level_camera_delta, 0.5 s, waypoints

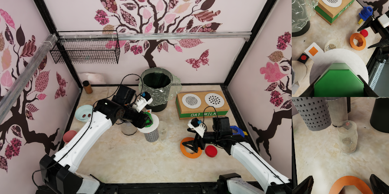R 207 753 365, -79 53 31, 45 16 88, 91. L -5 629 395, 62 75 24, 62 -28 -74, 56. Camera 905, -1 76 65, 100 1 0

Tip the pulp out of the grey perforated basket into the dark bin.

R449449508524482539501 L521468492509506483459
